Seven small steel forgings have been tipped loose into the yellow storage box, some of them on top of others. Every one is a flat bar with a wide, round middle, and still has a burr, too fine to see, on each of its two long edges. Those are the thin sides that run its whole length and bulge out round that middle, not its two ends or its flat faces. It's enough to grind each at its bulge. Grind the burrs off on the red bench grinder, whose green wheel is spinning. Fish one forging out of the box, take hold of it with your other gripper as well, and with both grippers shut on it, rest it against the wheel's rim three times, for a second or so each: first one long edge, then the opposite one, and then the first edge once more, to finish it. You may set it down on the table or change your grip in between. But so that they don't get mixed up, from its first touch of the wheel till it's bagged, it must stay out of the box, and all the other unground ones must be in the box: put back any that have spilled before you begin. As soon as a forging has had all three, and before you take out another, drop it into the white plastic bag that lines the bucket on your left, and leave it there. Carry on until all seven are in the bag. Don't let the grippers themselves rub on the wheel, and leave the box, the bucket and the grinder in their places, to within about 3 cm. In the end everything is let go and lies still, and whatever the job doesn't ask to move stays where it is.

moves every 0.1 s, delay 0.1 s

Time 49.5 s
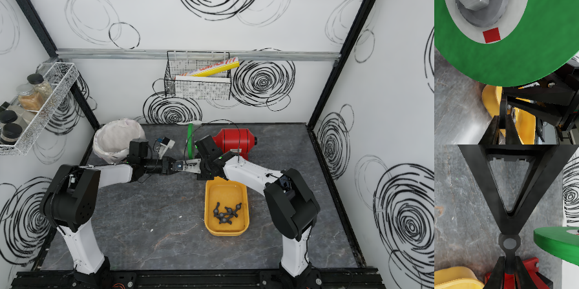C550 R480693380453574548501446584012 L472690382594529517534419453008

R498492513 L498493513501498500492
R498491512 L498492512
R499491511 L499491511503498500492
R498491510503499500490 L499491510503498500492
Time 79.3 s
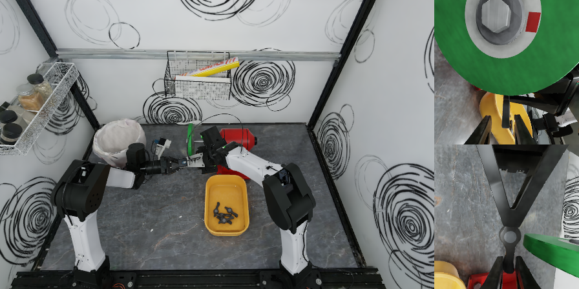C550 R481692384446575539486447583016 L471691385597514521522415452026

hold
hold
hold
hold
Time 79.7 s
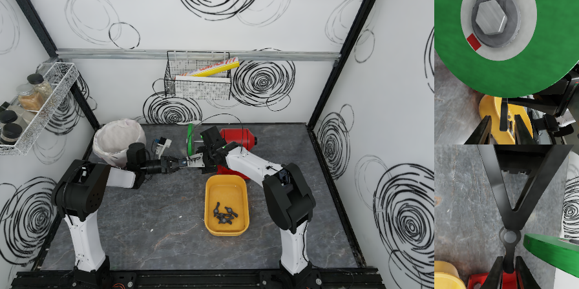C550 R481692384446575539486447583016 L471690386597513521522416451026

hold
hold
hold
hold
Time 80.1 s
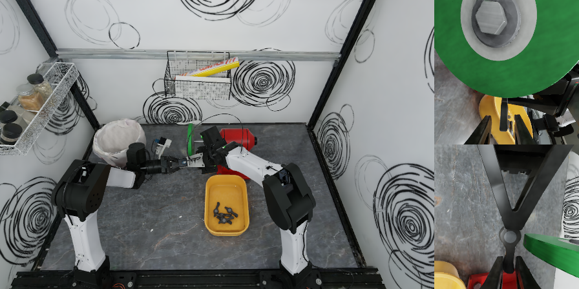C550 R481692384446575539486447583016 L471690386597513521522416451026

hold
hold
hold
hold
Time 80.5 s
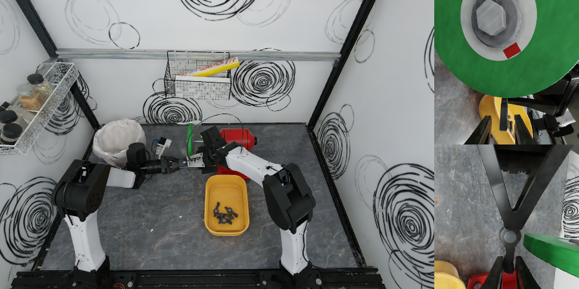C550 R481692384446575539486447583016 L471690386597513521522416451026

hold
hold
hold
hold
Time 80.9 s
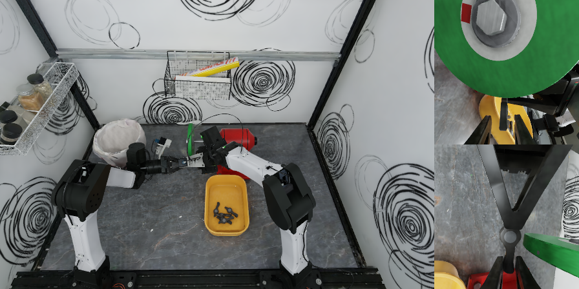C550 R481692384446575539486447583016 L471690386597513521522416451026

hold
hold
hold
hold
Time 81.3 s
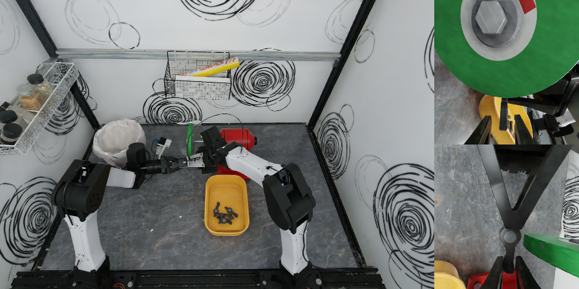C550 R481692384446575539486447583016 L471690386597513521522416451026

hold
hold
hold
hold
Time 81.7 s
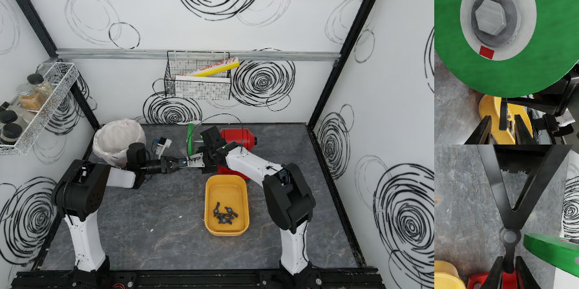C550 R481692384446575539486447583016 L471690385597513521522416451026

hold
hold
hold
hold
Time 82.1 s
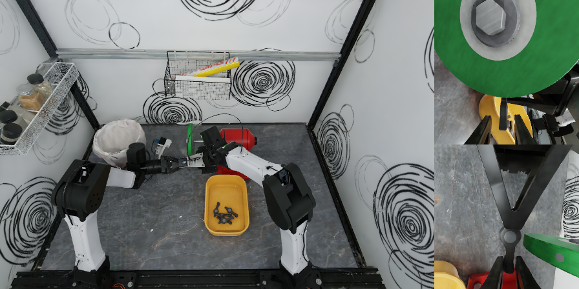C550 R481692384446575539486447583016 L471690385597513521522416451026

hold
hold
hold
hold
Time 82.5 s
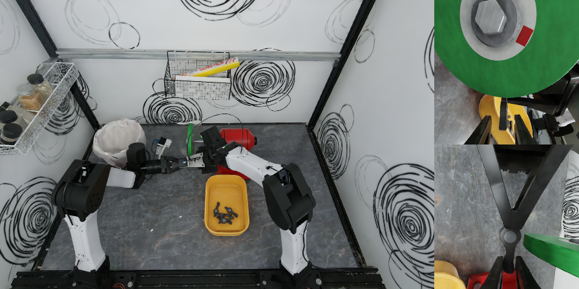C550 R481692384446575539486447583016 L471690385597513521522416451026

hold
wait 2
L500500500500500500473
L500501500500500500473
L500501500500500500491
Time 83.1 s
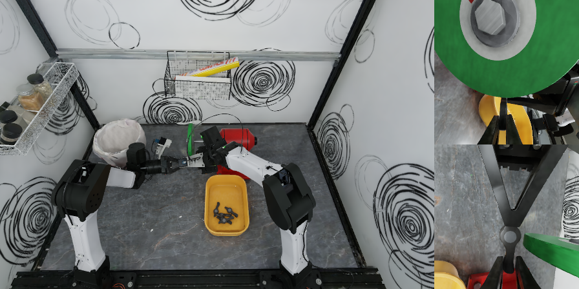C550 R481692384446575539486447583016 L471690385597513521522416451008

L500500500500500500492
L500501500500500500492
L500501500500500500492
L500500501
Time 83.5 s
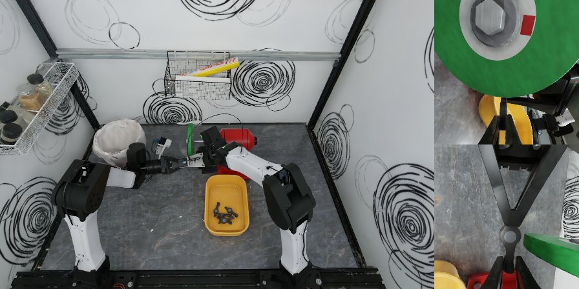C550 R481692384446575539486447583016 L471690385597513521522416451008

R500499501
R500498503 L501498503
R500497505 L501497505
R500497506 L501496506
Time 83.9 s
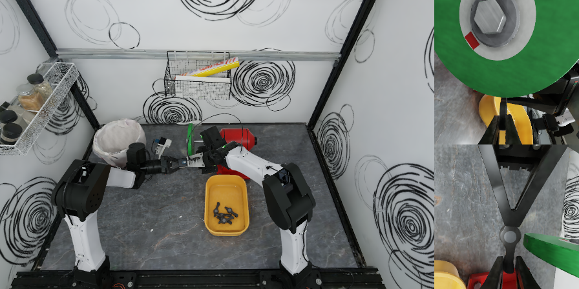C550 R481692384446575538485447584016 L472690385597513521522416451008

R500496507 L501496507
R500497506 L501497506
R499498505 L500498505
R499499504 L500499504
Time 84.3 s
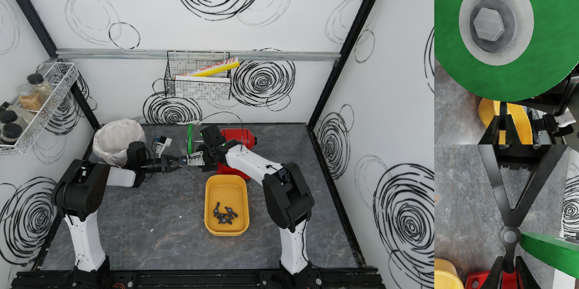C550 R481691385447576538485447584016 L472689386597513521522416451008

R499499504 L500499504
R499499504 L500499504
R499499504 L500499504
R499500503 L500499503
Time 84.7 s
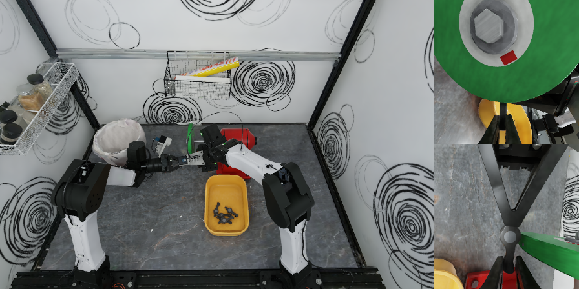C550 R481691385447575538485447584016 L472689387597513521522416451008

R499501502 L500500502
R499500502 L500500502
R499499502 L500499502
R499499501
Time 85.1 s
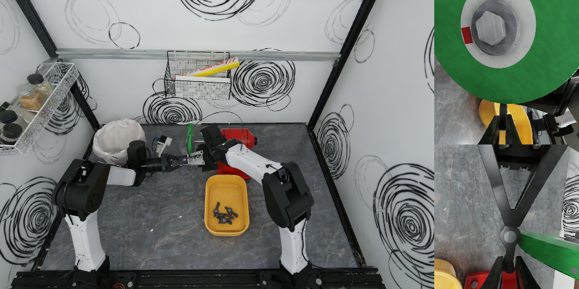C550 R481691386446576538486448584016 L472689387597513521522416451008

R499498501 L500498501
R499498501 L500498501
R499498501 L500498501
R499498501 L500498501
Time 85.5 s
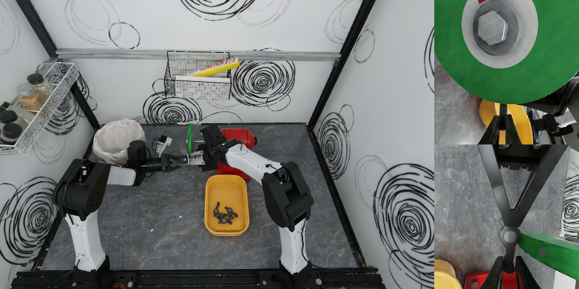C550 R481691386447576538486448584016 L472689387597514520522415451008

R499498501 L500498501
R499498501 L500497500
R499498501 L501498500
R499498501 L500498500
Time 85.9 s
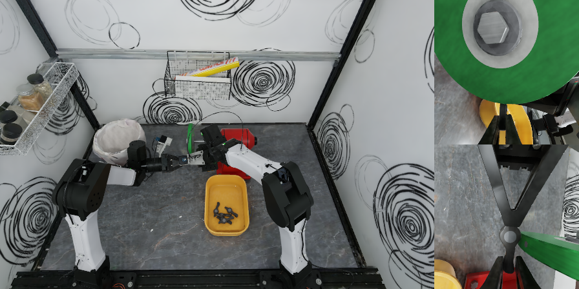C550 R481691386447576538486448584016 L472689387597514520522415451008

R499498501 L500498501
R500498501 L500498501
R500498501 L500498500
R500498501 L500498500
R499498501 L500498501
R500498501 L500498500
R500498501 L500498500
L500498500
L500498500
L500498500
R499499497 L500500496
R499500493 L499501492
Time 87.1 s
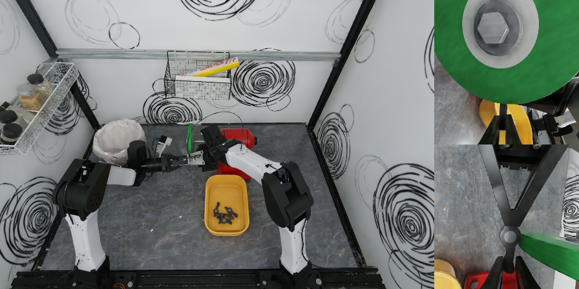C550 R481691386447575538486448584016 L472689387597514520522415452008

R501491483506500501490 L500493482506500500492
R502482472510501501490 L500484472510500500492
R503462472516502502490 L501464471516501502492
R502446479520503503490 L500448478521501503492
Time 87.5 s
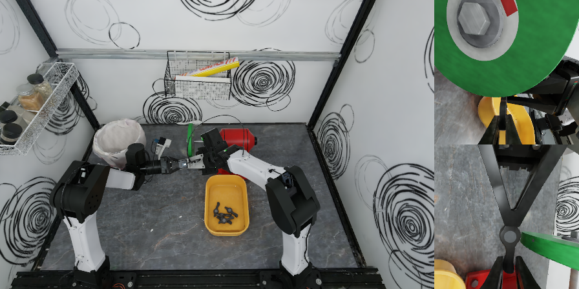C550 R481688382446571545486440578016 L472686383597511522522420444008

R501439496522503503490 L499441494523501504492
R501443506521503503490 L499445505522501505492
R501451522520503503490 L500453522521502506492
R500455531520503503490 L499457531521502507492
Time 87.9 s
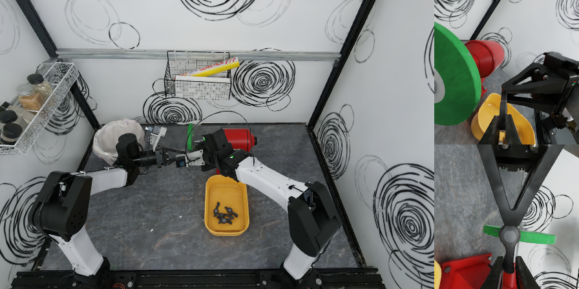C550 R481667383444553564489419557015 L472665383597505522521439423008

R499466536518502502490 L498468536519501506492
R498482537515502501490 L499484538516501506492
R497499536510502500490 L499500536512501506492
R496512534507501500490 L499513534509501506492
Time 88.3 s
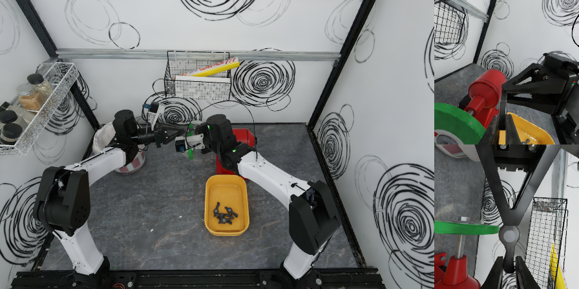C550 R482651395445531577494406533015 L472648395598502521521463409008

R496516530506500500490 L499518530508500505492
R496519525505500499490 L499520526506500505492
R496520521503500499490 L499521523505499504492
R497518514 L499519516502499504492
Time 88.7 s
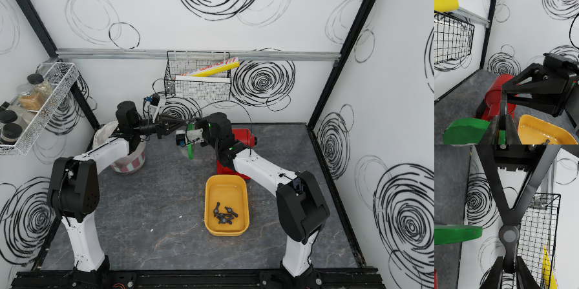C550 R481651405445519581497402521015 L471649405598501520520475405008

R497521508498499498490 L500522511500499503492
R497523505497499498490 L500523508499499503492
R497526505496499498490 L500526507498499503492
R497528504496499498490 L500529507498499503492
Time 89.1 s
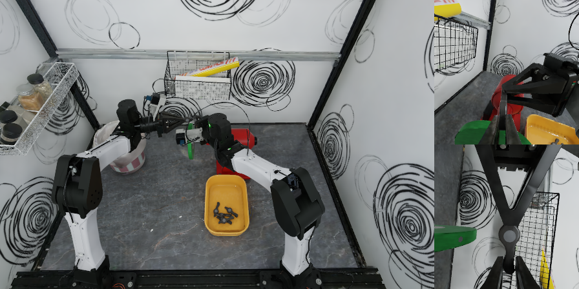C550 R480652408445515582497401516015 L471649408598501521520481404008

R498528503495499498490 L501528506497499503492
R498527501495499498490 L502528504496499503492
R499527500494499498490 L501527503496499503492
R499526499493499498490 L501527502495499503492
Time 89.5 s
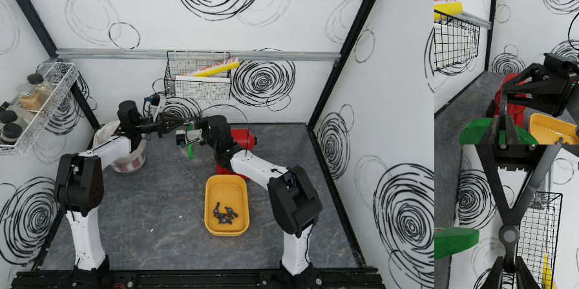C550 R480654409445513583497401513015 L471651409598501521521483404008

R499527499493499498490 L501528502494499503492
R499528499492499498490 L501528502494499503492
R499528499492499498490 L501528502493499503492
R499528499491500497490 L501528501493499503492
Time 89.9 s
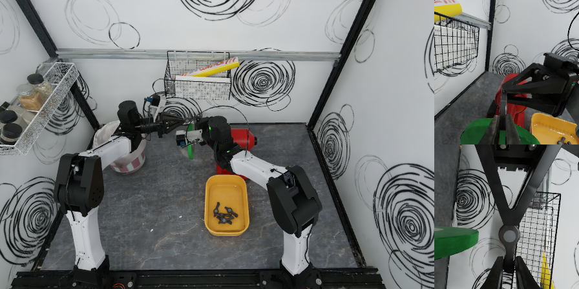C550 R480654409445511583498401512015 L471651409598500521521484403008

R499528499491500497490 L501528501493499503492
R499528499491499497490 L501528501493499503492
R499528499491499497490 L501527501493499502492
R499524498492499498490 L502524501493499502492
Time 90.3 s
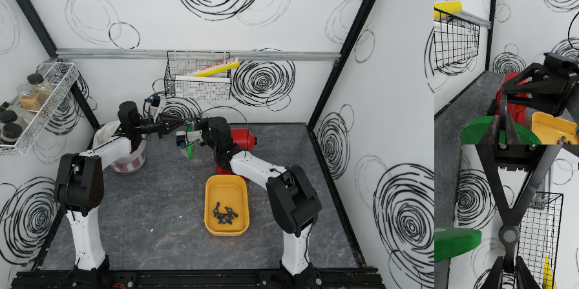C550 R480655409445512583497401512015 L471652409598501521521484403008

R500516498494500498490 L502516501495499502492
R500507498497500498490 L502507501
R500502499 L502502501
R501502499 L502502500
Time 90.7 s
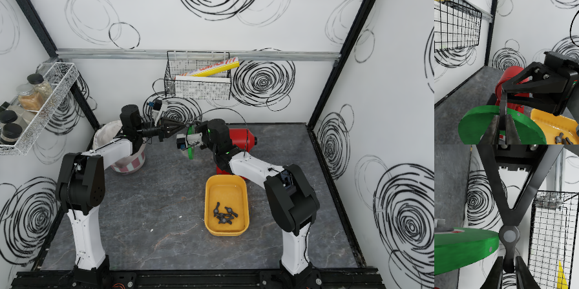C550 R480660409445517582497402518015 L471657409598503521521480404008

R501502499 L502502500
R501502499 L502502500
R501502499 L502502500
R501502499 L502502500
R500502499 L502502500
R500502499 L502502500
R501502499 L502502500
R501502500 L502502500
R501502499 L502502500
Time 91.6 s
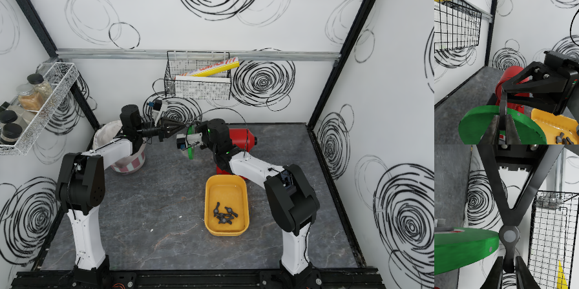C550 R480660409445518582496402519015 L471657409598503521521480404008

R500502499 L502502500
R500502499 L502502500
R501502499 L502502500
R501502500 L502502500
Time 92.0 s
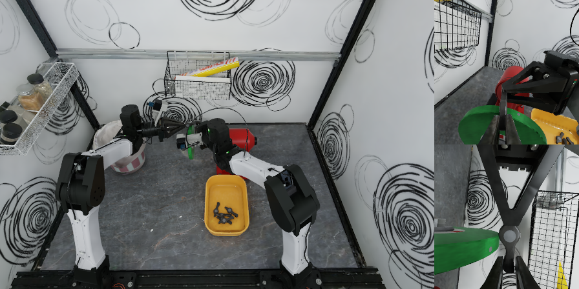C550 R480660409445518582496402519015 L471657409598503521521480404008

L502502500
L502502500
R501497499499499501490 L502498499
R501493498 L503493498497498502492
R502485487494497502490 L504486487493497502492
R503479477490496502490 L505478476488496502492
R502484465486496501490 L504482465485495501492
R499488459485497501490 L501486458483495499492
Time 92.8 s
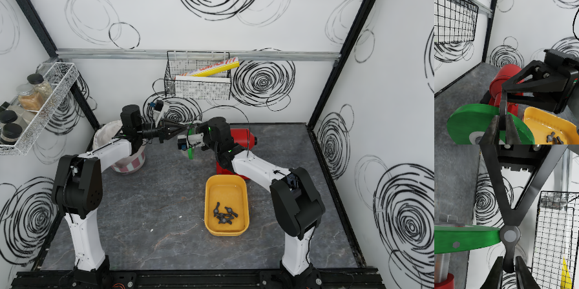C550 R481660406445525580495404526015 L472657406598506520521474406008

R498490461487498502490 L498489461485496498492
R498499464487499502490 L498498464485496498492
R499508467487500502490 L500507466485497497492
R498513468487500502490 L499512468484496497492
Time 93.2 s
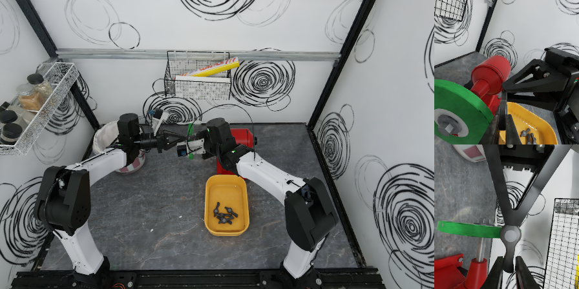C550 R482662391443543570491412547015 L472659391597511521524455414008

R498517474488500502490 L499516473485496497492
R498518479489500503490 L499517478486496496492
R498519484489500503490 L499519482487496496492
R497523490489500503490 L498522489486495496492
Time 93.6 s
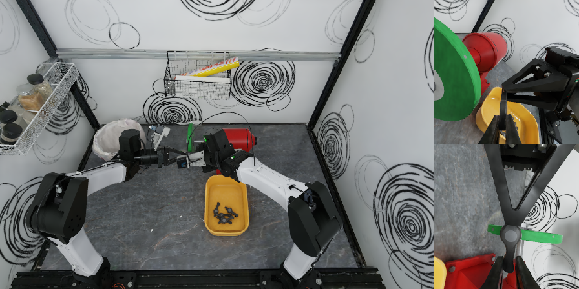C550 R482673380444558559488424564015 L473670381597514519524438426008

R496525497489500503490 L497524496486495496492
R494529502489500503490 L497528501486495497492
R493531512488500503490 L497530510485495497492
R493526518489500503490 L497526516486495497492
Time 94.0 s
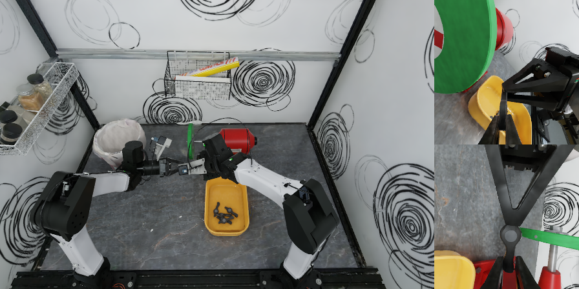C550 R483683375445568548486436575015 L473681376597515518523426437008

R493518522492500503490 L496517520489495497492
R491509522495500504490 L496508520493495497492
R491498520500501505490 L495499519497496498492
R491493522502501505490 L495493520499496498492
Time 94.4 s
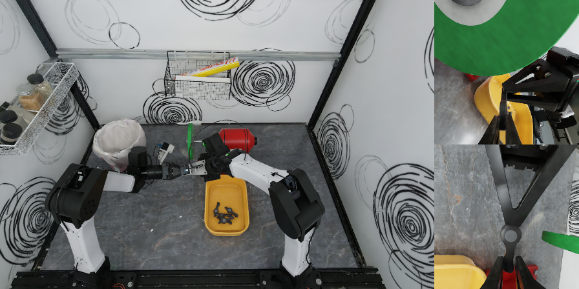C550 R483693376446576537484447584015 L473691378597518517524418448008

R491490524503502505490 L494490522500496498492
R490490525503501505490 L493490523500496498492
R489491524502501505490 L493491522499496499492
R490492522502501506490 L493492519499496499492
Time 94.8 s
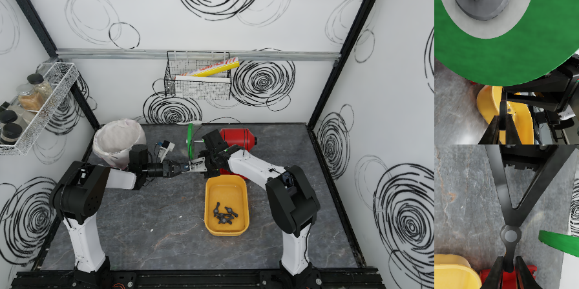C550 R483693379447577536483449584015 L474692381597517516523416450008

R490491520502501506490 L494491518499496499492
R491490519503502506490 L494490517500496499492
R491489519503502506490 L494490517500496499492
R490489518504502506490 L494489516501496499492
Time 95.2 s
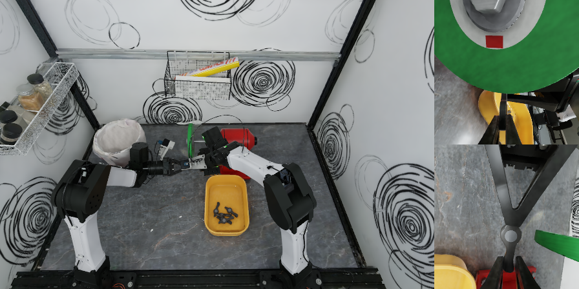C550 R483693382447578534483451585015 L473692383597517516523415452008

R490490517504502506490 L494490515501496499492
R490491516504501506490 L494491513501496499492
R490491515504501506490 L494491513501496499492
R490490515504501506490 L494491513501496499492
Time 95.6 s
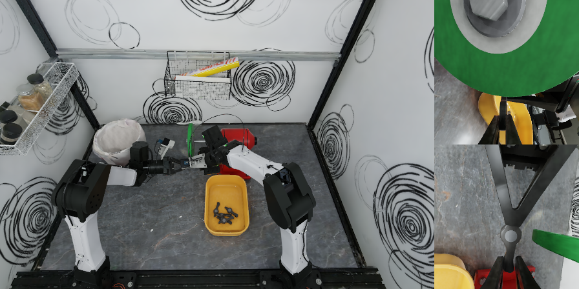C550 R483693383447578534483451586015 L473691384597517516523415452008

R490490515504502506490 L494491513501495499492
R491491514504502506490 L494491511501496499492
R492492511504502506490 L496492509501497499492
R493492510503502505490 L497492507
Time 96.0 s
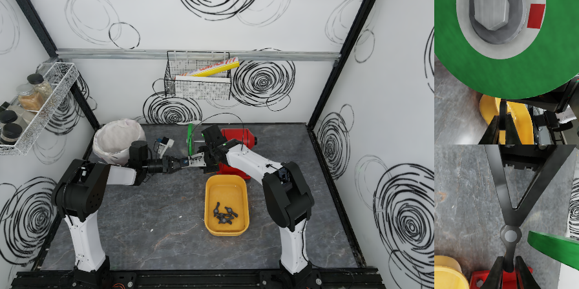C550 R482693384446577535483450585015 L473691386597517518523416452008

R495494507502502505490 L498494505
R496496504501501503490 L499496502
R497497502 L500497500
R498498501 L501498499
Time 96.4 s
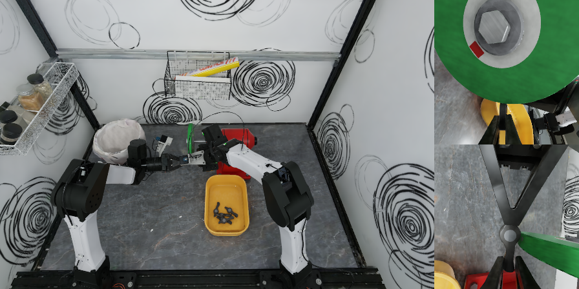C550 R481691386445575537486448584015 L472690387597516520524416452008

R498498501 L501498499
R498498501 L501498499
R498497501 L501498499
R498497501 L501498499
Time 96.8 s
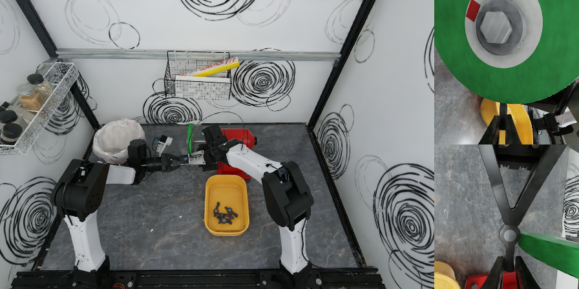C550 R481692386445575537487448585015 L472690387597516520524415453008

R498497501 L501497499
R498497501 L501497499
R498497501 L501498499
R499497501 L501498499
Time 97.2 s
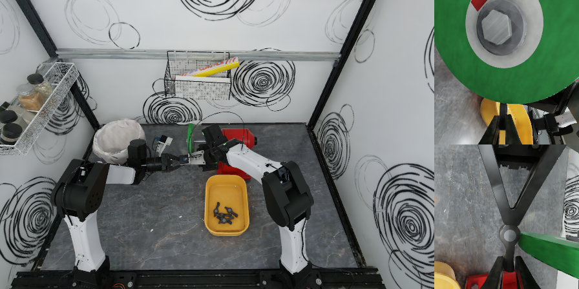C550 R481692386445575537487449585015 L472690387597516520524415453008

R499498501 L501498499
R499497501 L501498499
R499497501 L501498499
R499498502 L501498499
R499498502 L501498499
R499497501 L501498500
R499497501 L500498500
R499499498 L500500496
R500501494503500500490 L499502493502500499492
R500504489503501499517 L499506487503501499492
R501507484503502499517 L499508483503502499492
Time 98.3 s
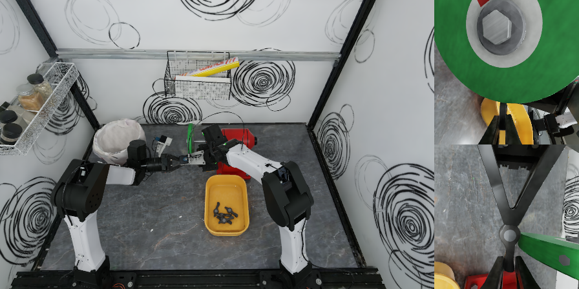C550 R481692386444574537487447584016 L471690387596516521524416452008

R505504483501503498515 L500506483501503499492
R510504482499502496500 L500503487500503499492
R514500481496503496500 L492497485
R518499478493504495500 L483495481497502499492
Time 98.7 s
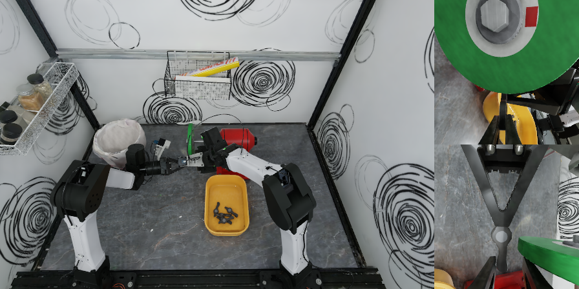C550 R479691385443571541489444582031 L470691385596514523524418449008

R520504475487509495500 L473492477496498500492
R523511474482512495500 L465490477495493501492
R522518475481511494500 L472494480494494501492
R522521474480514494500 L472492488494491504492
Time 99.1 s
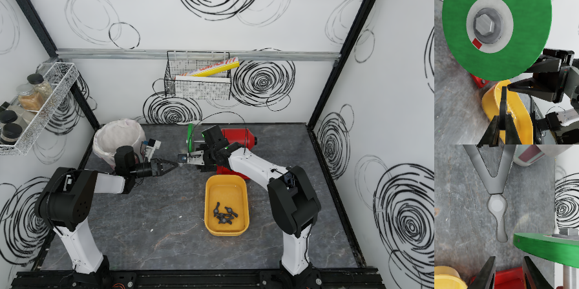C550 R480687383443571541496447585031 L462685381595513529527419448008

R523520474479516495500 L470494494494487506492
R522518475481514495500 L472499495492487506492
R522518475481515495500 L470498499492486508492
R522517474480516495500 L470500504491485509492
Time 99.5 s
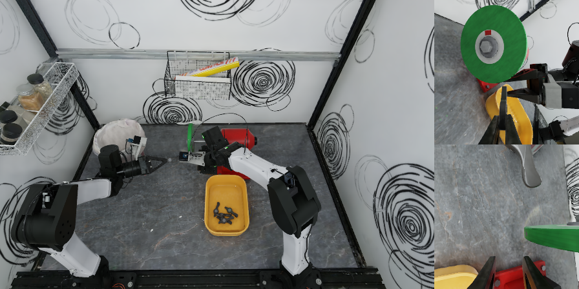C550 R482689381446575538508459591031 L453677381589515542537422450008

R522517474481516495500 L470501506490486509492
R523517473481516495500 L469495511492485509492
R523517473481517495500 L468492515492485510492
R523517473481516494500 L468493515492486510492
